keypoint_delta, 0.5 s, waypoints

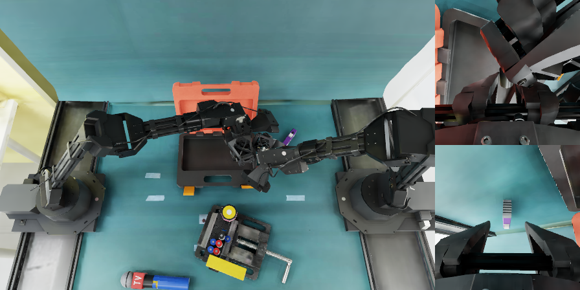R 192 811 368, 36 78 50, -81 0 58, 53. L 51 816 344, 5 99 -13, 34 -14 -93, 21. Camera 873, -2 91 42, 100 2 0

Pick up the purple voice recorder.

R500500500503500497496500502 L502485498499503520514498481
